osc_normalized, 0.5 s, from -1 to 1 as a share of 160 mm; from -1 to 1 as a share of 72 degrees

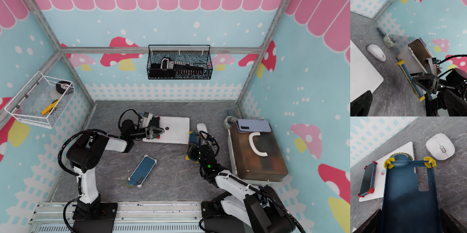R 300 -195 103, 84 21 -51, -9 -86 -51, 79. L 370 -5 167, 18 -98 -2, -60 -12 79, 100. Camera -115 -71 896, 63 -1 -78, -1 -100 1

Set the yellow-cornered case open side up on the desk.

[-0.087, -0.185, -0.293, -0.261, 0.075, 0.017, -0.46, -0.019, 0.015, -0.002, 0.129, -0.655, -0.003, -1.00]
